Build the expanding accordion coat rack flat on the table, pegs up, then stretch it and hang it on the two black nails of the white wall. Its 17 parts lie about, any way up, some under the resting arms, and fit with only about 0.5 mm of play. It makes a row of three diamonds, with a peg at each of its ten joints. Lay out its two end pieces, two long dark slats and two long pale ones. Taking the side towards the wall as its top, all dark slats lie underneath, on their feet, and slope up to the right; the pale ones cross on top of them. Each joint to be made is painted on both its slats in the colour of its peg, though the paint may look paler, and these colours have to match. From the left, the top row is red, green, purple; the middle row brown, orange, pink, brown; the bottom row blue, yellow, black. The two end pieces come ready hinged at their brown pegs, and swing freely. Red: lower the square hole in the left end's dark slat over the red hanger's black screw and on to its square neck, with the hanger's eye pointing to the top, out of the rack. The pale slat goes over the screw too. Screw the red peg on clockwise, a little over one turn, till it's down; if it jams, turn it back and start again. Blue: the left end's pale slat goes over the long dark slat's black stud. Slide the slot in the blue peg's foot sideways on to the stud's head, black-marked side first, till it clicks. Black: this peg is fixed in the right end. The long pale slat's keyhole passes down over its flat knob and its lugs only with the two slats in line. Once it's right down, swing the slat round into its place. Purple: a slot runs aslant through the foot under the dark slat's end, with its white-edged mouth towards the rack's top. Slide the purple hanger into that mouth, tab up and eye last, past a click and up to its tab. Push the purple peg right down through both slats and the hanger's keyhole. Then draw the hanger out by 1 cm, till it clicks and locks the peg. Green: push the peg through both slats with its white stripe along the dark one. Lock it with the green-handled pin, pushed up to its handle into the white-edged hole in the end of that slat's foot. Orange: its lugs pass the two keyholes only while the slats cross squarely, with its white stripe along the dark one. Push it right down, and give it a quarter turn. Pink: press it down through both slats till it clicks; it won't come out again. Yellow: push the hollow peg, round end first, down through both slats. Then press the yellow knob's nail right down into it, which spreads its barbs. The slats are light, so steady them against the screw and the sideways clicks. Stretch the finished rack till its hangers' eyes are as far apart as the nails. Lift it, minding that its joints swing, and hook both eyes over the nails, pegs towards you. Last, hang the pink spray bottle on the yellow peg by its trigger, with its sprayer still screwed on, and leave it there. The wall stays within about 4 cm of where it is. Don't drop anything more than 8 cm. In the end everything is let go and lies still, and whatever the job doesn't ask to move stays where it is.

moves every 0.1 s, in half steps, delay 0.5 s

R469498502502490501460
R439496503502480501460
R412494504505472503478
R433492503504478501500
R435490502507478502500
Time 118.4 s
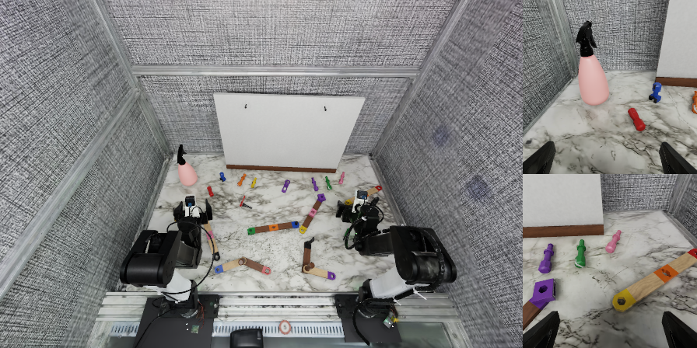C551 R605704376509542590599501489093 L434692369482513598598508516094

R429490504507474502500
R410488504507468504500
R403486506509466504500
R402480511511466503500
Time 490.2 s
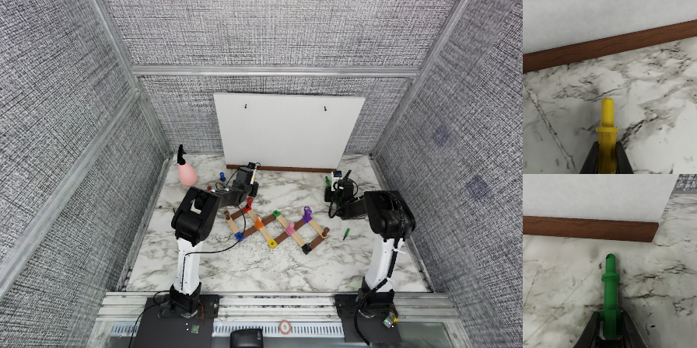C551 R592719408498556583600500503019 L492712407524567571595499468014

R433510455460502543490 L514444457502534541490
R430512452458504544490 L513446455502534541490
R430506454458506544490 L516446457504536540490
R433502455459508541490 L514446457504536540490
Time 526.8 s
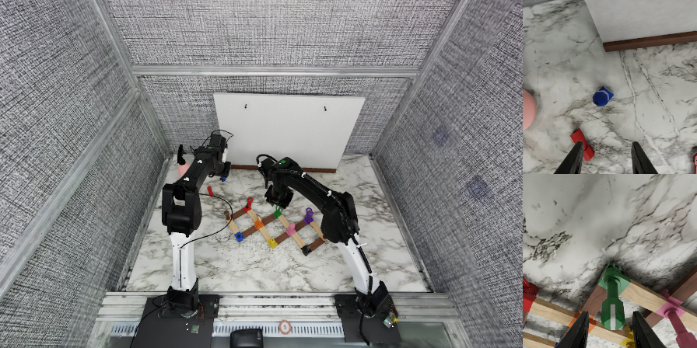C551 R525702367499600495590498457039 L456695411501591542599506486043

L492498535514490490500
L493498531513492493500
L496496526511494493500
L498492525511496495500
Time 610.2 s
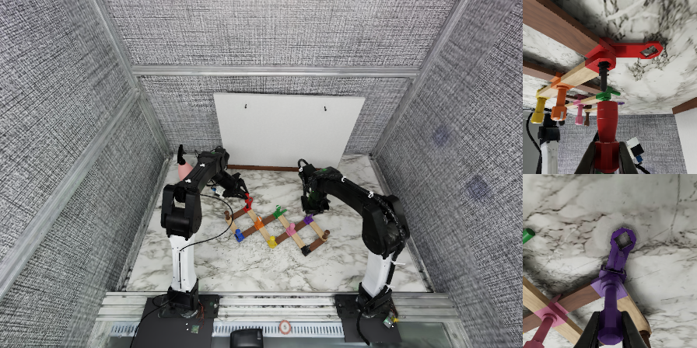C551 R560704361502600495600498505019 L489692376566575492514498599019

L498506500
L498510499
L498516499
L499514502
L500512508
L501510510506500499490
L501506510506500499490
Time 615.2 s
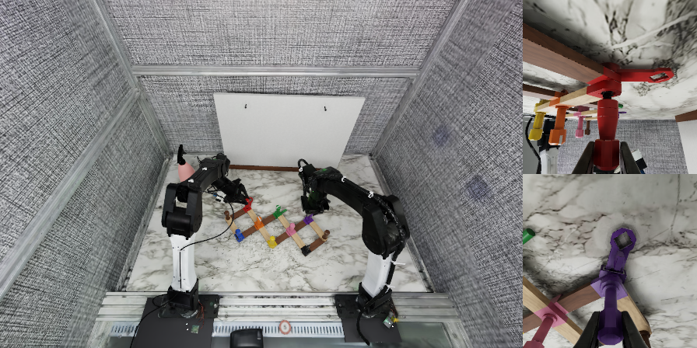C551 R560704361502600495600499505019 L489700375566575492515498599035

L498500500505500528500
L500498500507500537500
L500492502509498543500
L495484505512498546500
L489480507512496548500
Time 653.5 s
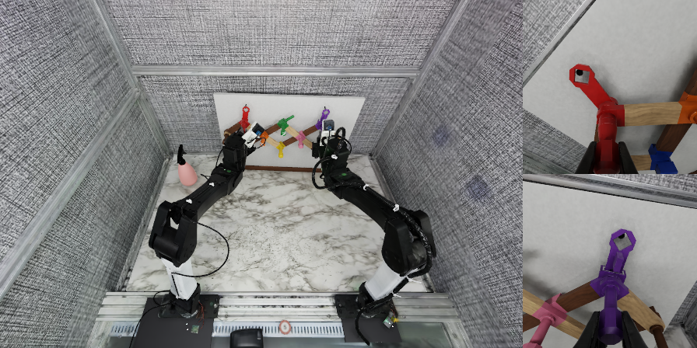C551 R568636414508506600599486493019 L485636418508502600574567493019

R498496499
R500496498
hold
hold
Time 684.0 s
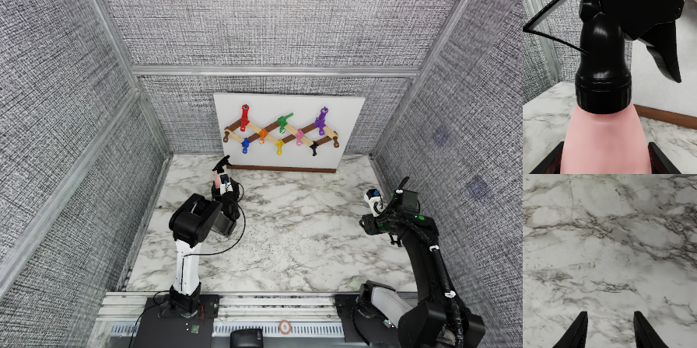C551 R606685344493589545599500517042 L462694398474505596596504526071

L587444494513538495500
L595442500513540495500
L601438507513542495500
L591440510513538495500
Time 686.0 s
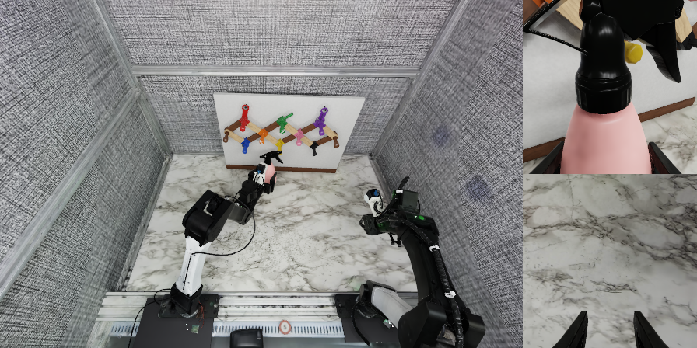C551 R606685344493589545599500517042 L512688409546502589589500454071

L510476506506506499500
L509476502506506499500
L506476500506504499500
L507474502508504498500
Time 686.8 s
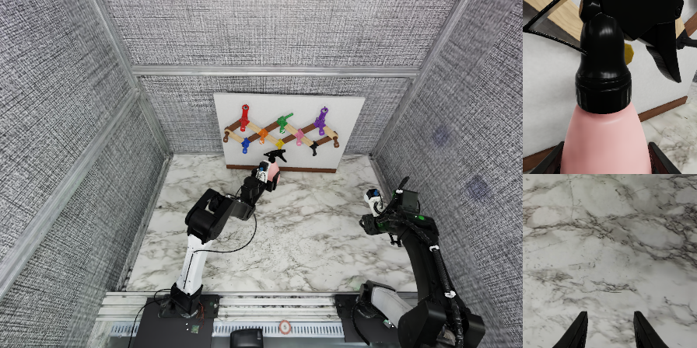C551 R606685344493589545599500517042 L515688411551503586586500449071

L500486500
L500486500
L500486500
L500488500
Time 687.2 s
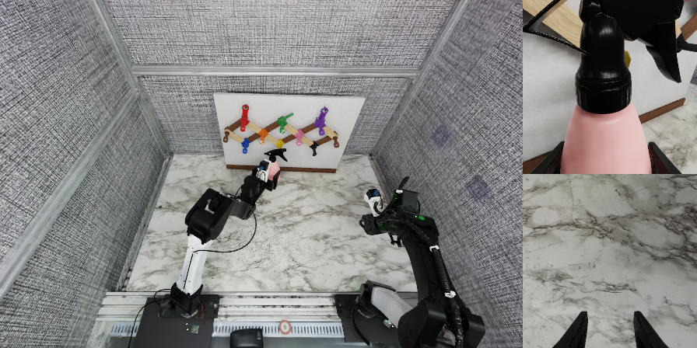C551 R606685344493589545599500517042 L516687411552502585585500448071

L500490500
L500492500
L500492500
L500494500
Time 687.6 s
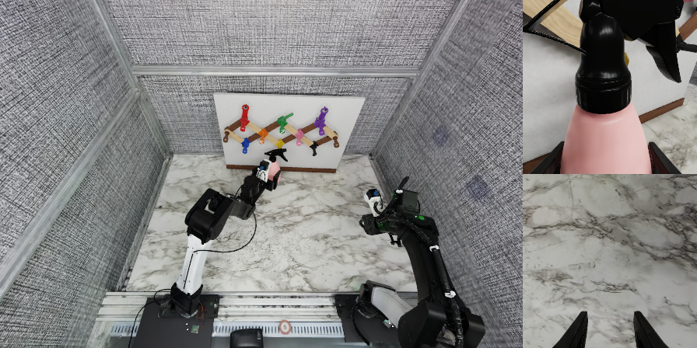C551 R606685344493589545599500517042 L516686411552501585585500448071

L500494500
L500496500
L500496500
L498496499
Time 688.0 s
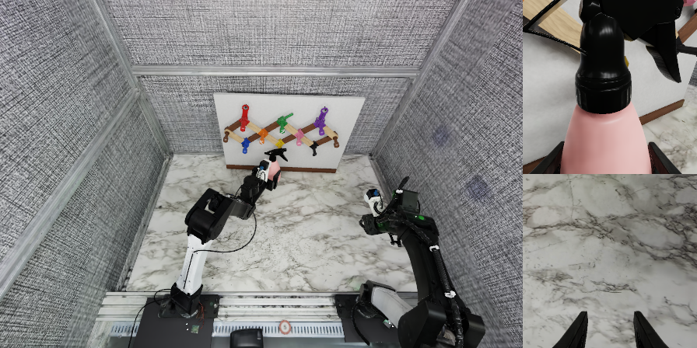C551 R606685344493589545599500517042 L516686411552500585585501448071

L498496499
L498496500
L498496500
L500496498
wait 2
L498496507
L495496512
L494496518
L497500513
L502506514
L503516514497500503500
L504518515
L502526514495500503500
L501536510493500504500
L501542506491502504500
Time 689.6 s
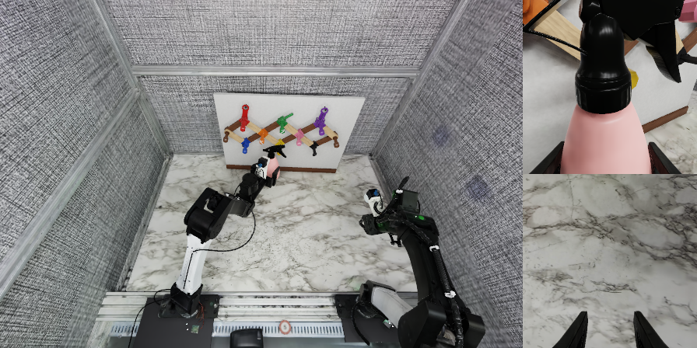C551 R606685344493589545599500517042 L515683414551497586586501449071

L503544505491502504500
L505546503491502504500
L505546503491502504500
L505544503491502504500
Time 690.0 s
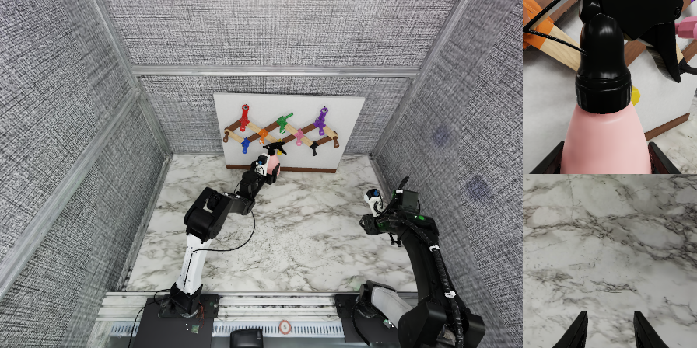C551 R606685344493589545599500517042 L514679415551494586586501449071

L505538503491500504500
L502524501495500503500
L500506502
hold
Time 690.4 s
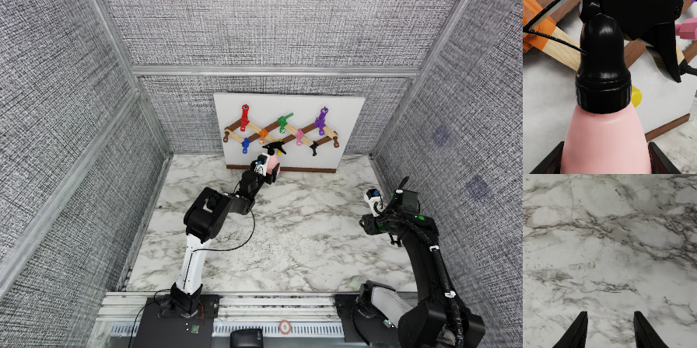C551 R606685344493589545599500517042 L514680416551494586586501449071

hold
hold
hold
hold
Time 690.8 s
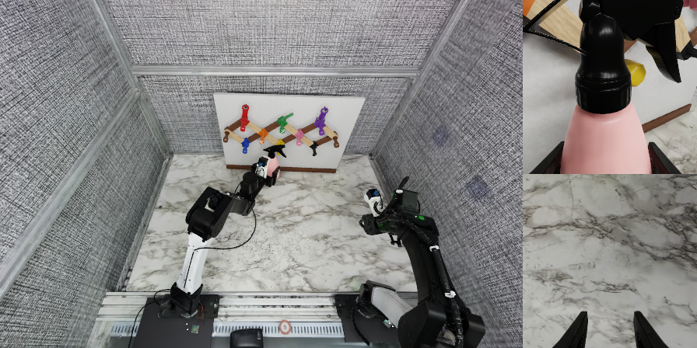C551 R606685344493589545599500517042 L515685416552499586586501448071

L503498505
L505496511
L505496521
L503498528
L502504531
L499508527
L498510523
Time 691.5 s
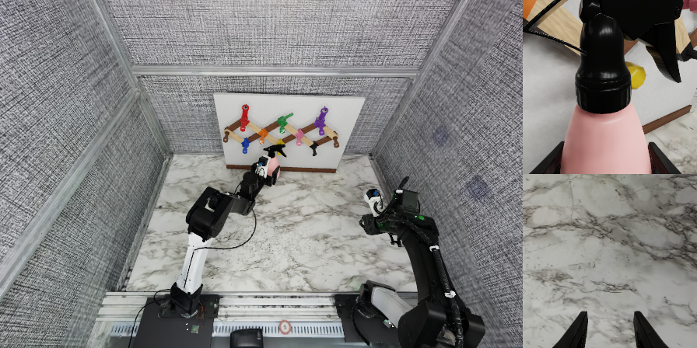C551 R606685344493589545599500517042 L515684416552498586586501448071

L500508515
L501506512
L502504514
L500504516
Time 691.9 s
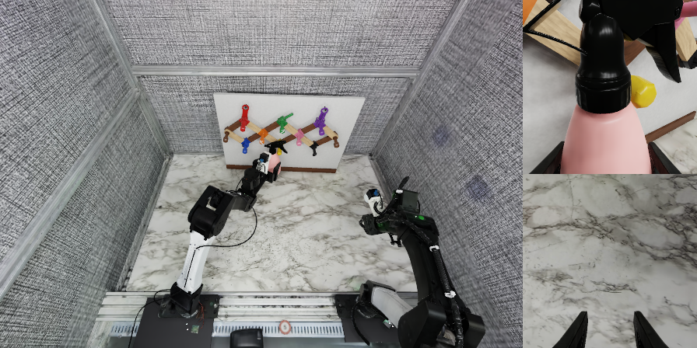C551 R606685344493589545599500517042 L516683421552497586586501448071

L499506519
L497508513
L498508507
L500506502
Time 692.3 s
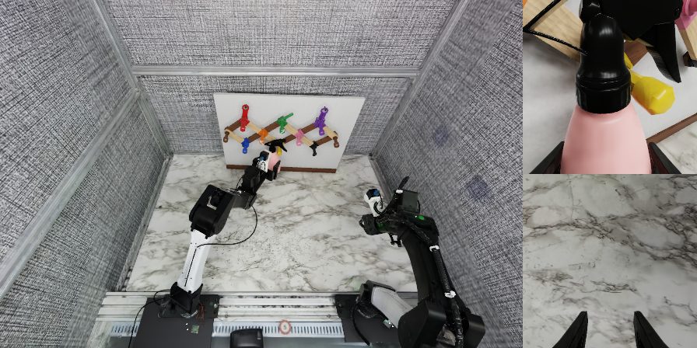C551 R606685344493589545599499517042 L516683424552498586586501448071

hold
hold
hold
L508508500501502496500
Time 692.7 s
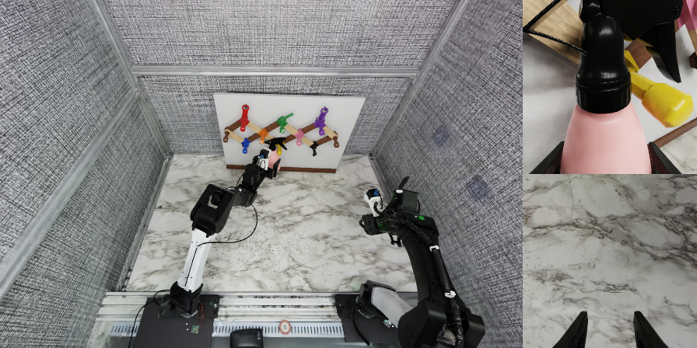C551 R606685344493589545599499517042 L516683426551498586586501449071

L516514498499502490500
L520518497500502485500
L521514495502502483500
L521502495503500481500
L523504492503500481500
L517500494502500485500
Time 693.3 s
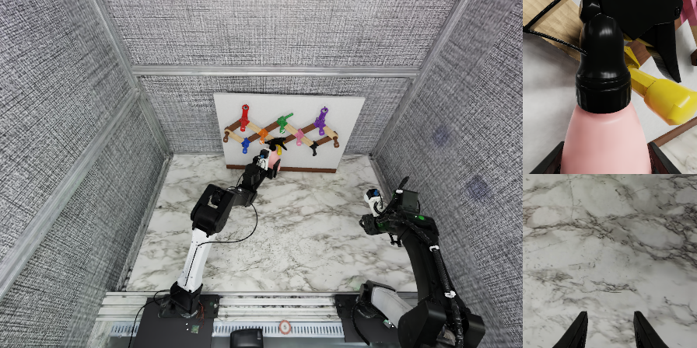C551 R606685344493589545599499517042 L516685427552499586586501448071

L515498494502498485500
L513492495502498485500
L514490497504496483500
L515492496504496483500
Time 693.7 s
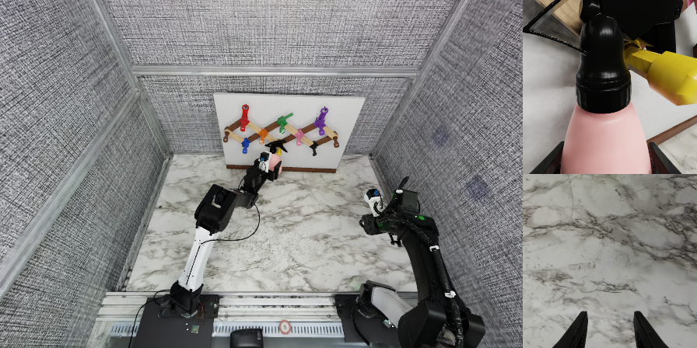C551 R606685344493589545599499517042 L519689427553496585585495447071

L517494496503498481500
L517496494502498483500
L515496492500498485500
L511496493501498489500
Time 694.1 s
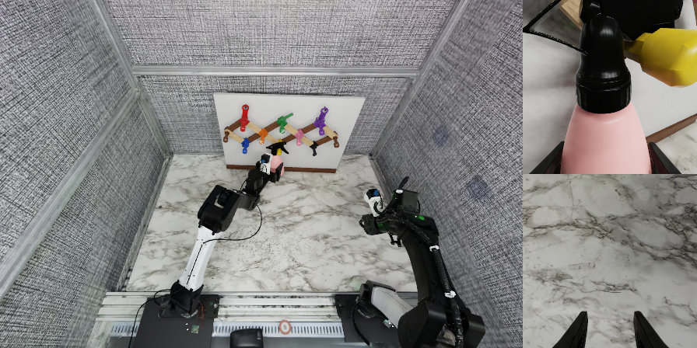C551 R606685344493589545599499517042 L520691426553495585584492447071

L509496494500498494500
L509496494
L509496494
L509496494
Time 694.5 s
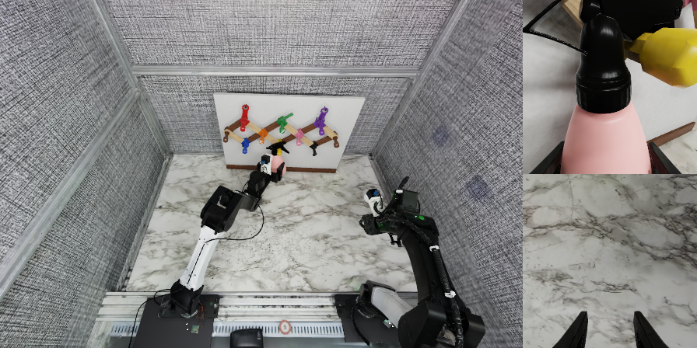C551 R606685344493589545599499517042 L522691427552490585584486447071

L507496494
L505498495
hold
hold
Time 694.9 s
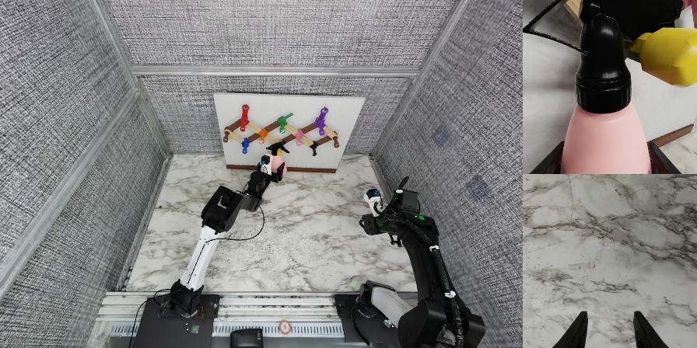C551 R606685344493589545599499517042 L522691427551490585584485448071

hold
hold
L498502500
hold
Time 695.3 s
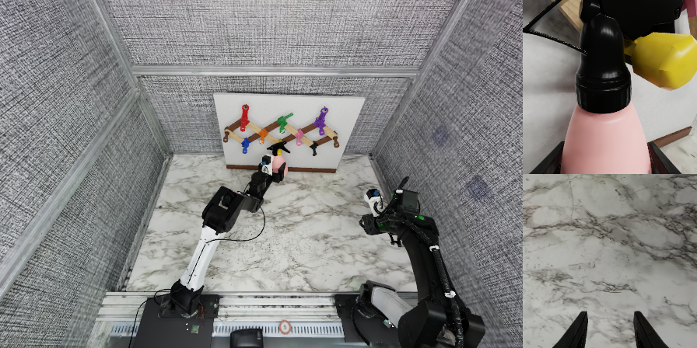C551 R606685344493589545599499517042 L523691426551489585584484448071

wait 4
L498502500500500500523
L498502500500500500523
L498504500500500500514
L498506500
L498508500
L498508500
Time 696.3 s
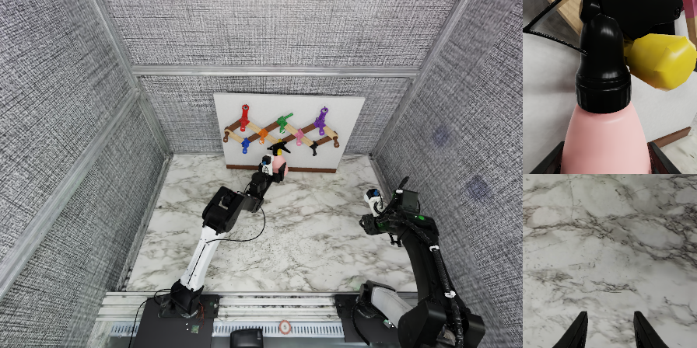C551 R606685344493589545599499517042 L523690426551488585584484448079

L498508500
L500508500
L500506500
L500504500
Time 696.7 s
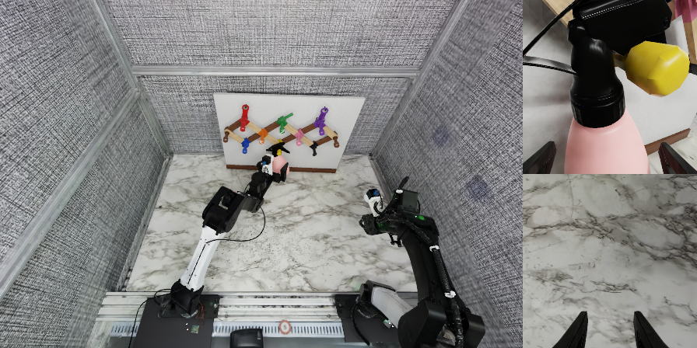C551 R606685344493589545599499517042 L523690426551487585584484448093

hold
L491506482
L480508464
L473502449
L470468448507500496500
L467430444515500492500
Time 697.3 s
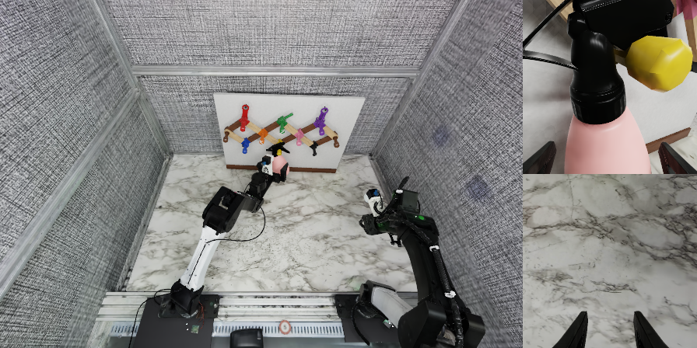C551 R606685344493589545599499517042 L523690426551488585584484448093

L466406447522500488500
L472402456522500488500
L478414462522500488500
L479426468518500491500
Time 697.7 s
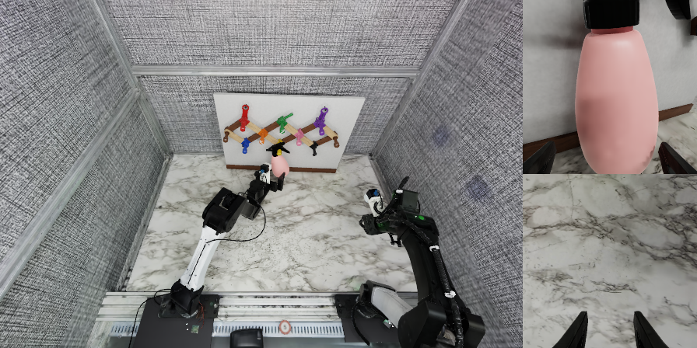C551 R606685344493589545599499517042 L519705418551500586585484450093

L482432471516500492500
L484432477516500492500
L487428483516500492500
L490430486516500492500
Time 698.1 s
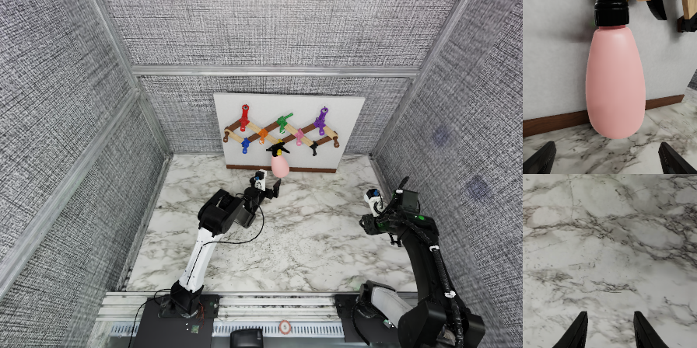C551 R606685344493589545599499517042 L514702409551497586585484449093

L491432488515500492500
L491434488515500492500
L488436486515500492500
L492436492515500492500
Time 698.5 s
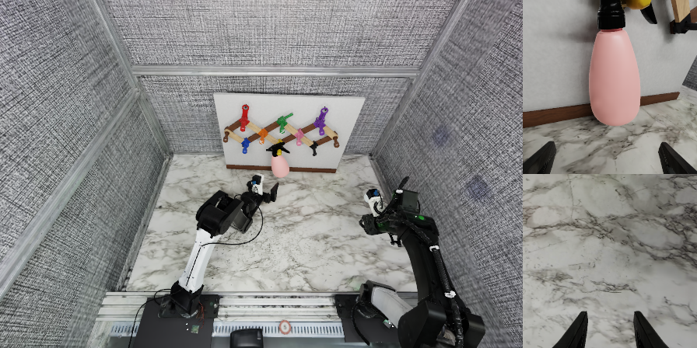C551 R606685344493589545599499517042 L512702405551496586584484449093

L495438497513500493500
L498436500513500495500
L498438500513500495500
L496440501513500495500
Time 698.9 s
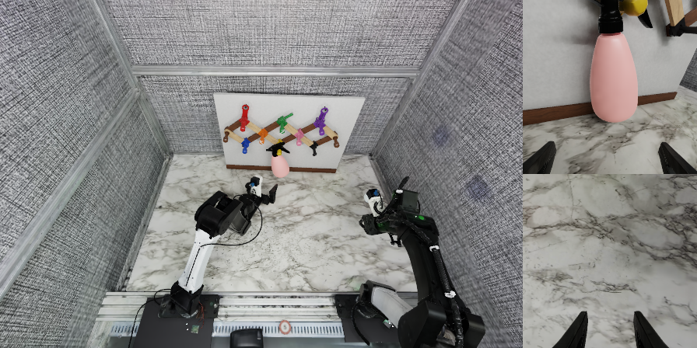C551 R606685344493589545599499517042 L510702402551496586584484449093

L499442502513500495500
L499450502511500495500
L499468502507500496500
L499488502
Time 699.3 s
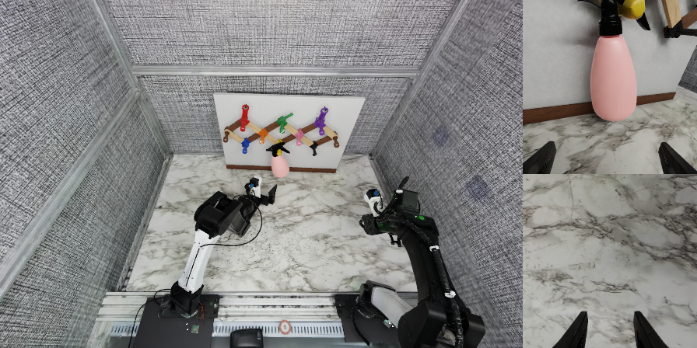C551 R606685344493589545599499517042 L510701401551495586584484449093

hold
hold
hold
hold
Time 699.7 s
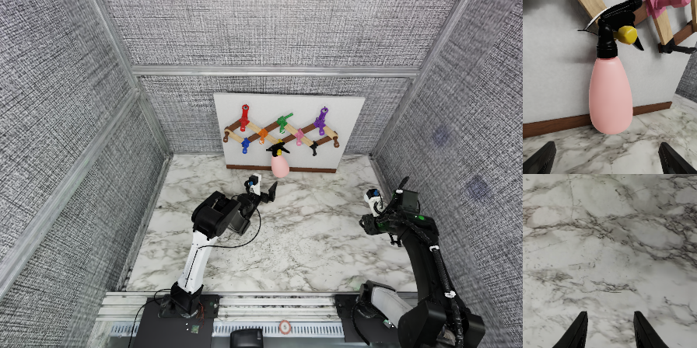C551 R606685344493589545599499517042 L510694402551489585584484448093

hold
hold
hold
hold
